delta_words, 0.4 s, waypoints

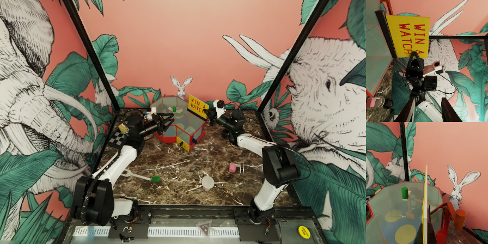R 134 597 594, -76 -6 64, 64 -1 76, 3. L -51 550 490, 84 0 54, 0 -100 0, 32. Camera 874, 1 76 65, 100 -1 0

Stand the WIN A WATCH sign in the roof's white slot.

R left 1 down 16 away 5 tipnear 3 tipright 1 close 3 L right 0 open 1
